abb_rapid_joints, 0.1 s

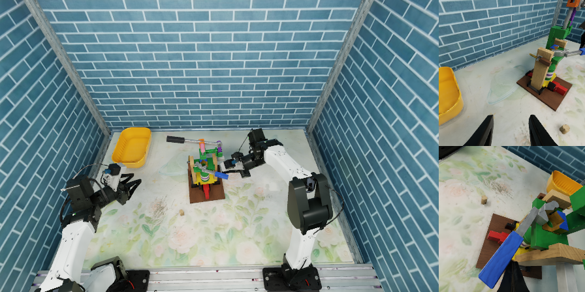R joints 14 107 85 -51 -53 -95, 353 -77 171, -3 82 -57, 89 28 36, 0. L joints 18 55 33 -8 52 24, 301 263 214, 75 -58 -31, -61 -79 0, 40. Camera -126 -45 914, 64 -1 -77, -2 -100 0
T_ROB_R: MoveAbsJ [14.5,106.8,85.2,-51.3,-53.4,-95.4], vmax, fine, tool0;
T_ROB_R: g_MoveTo 0.0;
T_ROB_L: MoveAbsJ [17.9,54.9,33.0,-7.7,51.7,24.1], vmax, fine, tool0;
T_ROB_L: g_MoveTo 39.7;

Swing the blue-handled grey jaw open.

T_ROB_R: MoveAbsJ [17.7,101.5,78.5,-45.9,-51.9,-89.3], vmax, fine, tool0;
T_ROB_L: MoveAbsJ [17.6,54.3,34.2,-11.0,58.5,26.4], vmax, fine, tool0;
T_ROB_L: g_MoveTo 40.9;
